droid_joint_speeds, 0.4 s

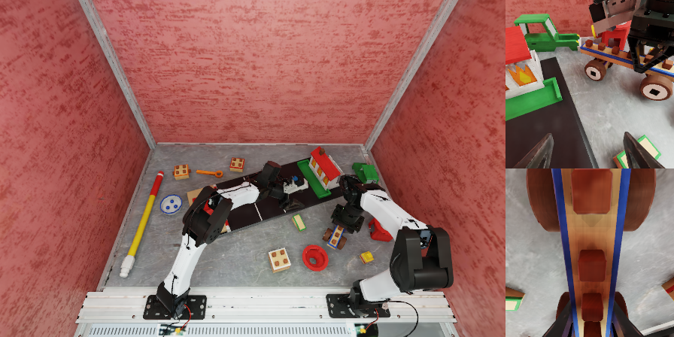R joints 3 88 58 -61 -1 37, 251 -290 67, 0 1 -100, -56 -83 0, 31. L joints -38 130 93 0 48 30, 366 -149 95, -5 -91 -41, -100 6 0, 66. Camera -119 58 886, 63 -1 -78, -1 -100 1

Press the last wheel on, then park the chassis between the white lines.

[0.00, 0.00, -0.04, 0.03, 0.00, 0.00, 1.00, 0.00, 0.00, 0.00, 0.00, 0.00, 0.00, 0.29]
